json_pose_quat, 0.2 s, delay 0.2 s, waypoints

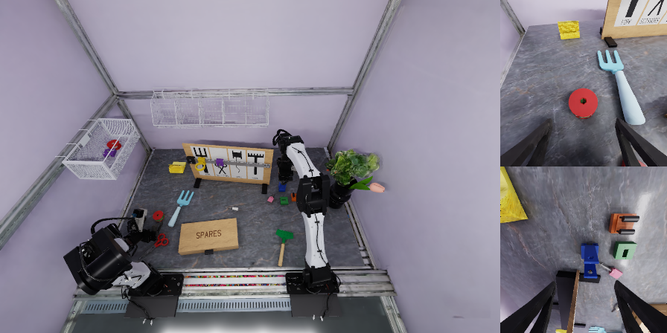R 455 -231 100, 4 2 -100, -100 1 -4, 78. L 251 392 34, 83 -23 -51, -26 -97 0, 84. Camera -120 -66 886, 63 0 -77, -1 -100 -1
{"right": {"position": [0.455, -0.231, 0.100], "rotation": [0.023, -0.704, 0.710, -0.009], "gripper": 0.078}, "left": {"position": [0.251, 0.392, 0.034], "rotation": [0.067, 0.861, -0.113, 0.491], "gripper": 0.084}}

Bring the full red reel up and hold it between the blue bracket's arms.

{"right": {"position": [0.444, -0.235, 0.088], "rotation": [0.002, -0.704, 0.710, 0.003]}, "left": {"rotation": [0.064, 0.860, -0.113, 0.494]}}
